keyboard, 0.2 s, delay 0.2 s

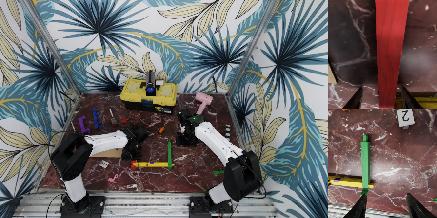R 115 768 367, -11 99 8, 99 10 8, 55. L -157 880 333, -3 100 -2, 100 3 -1, 55. Camera 898, 1 79 62, 100 -2 0

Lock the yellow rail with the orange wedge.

R> d1 f1 w1 L> d16 r11 w17 i2 e5 l2
